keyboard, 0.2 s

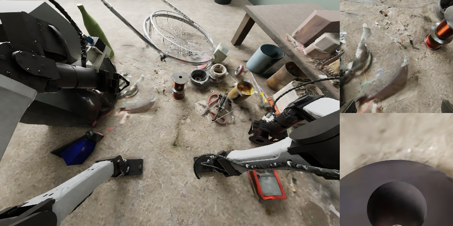R 488 510 93, 5 96 -27, 86 -18 -48, 93. L -205 292 268, 34 74 58, 92 -13 -37, 93. Camera 551, 1 91 41, 100 -1 0

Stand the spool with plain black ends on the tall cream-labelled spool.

L> a16 r11 s9 k2 q5 j2
